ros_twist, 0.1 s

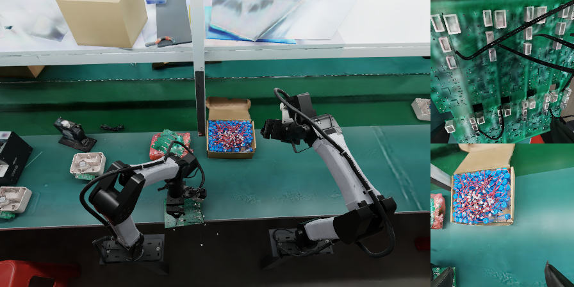R 325 -204 270, 51 23 -83, -4 -96 -29, 83. L 159 160 26, -27 4 -96, -96 -2 27, 92. Camera -168 34 985, 54 -3 -84, -4 -100 1

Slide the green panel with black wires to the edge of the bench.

right_twist: {linear: {x: 0.000, y: 0.000, z: 0.000}, angular: {x: 0.00, y: 0.00, z: 0.00}}
right_gripper: {position: 0.082}
left_twist: {linear: {x: -0.008, y: 0.003, z: 0.002}, angular: {x: 0.00, y: 0.00, z: 0.00}}
left_gripper: {position: 0.092}
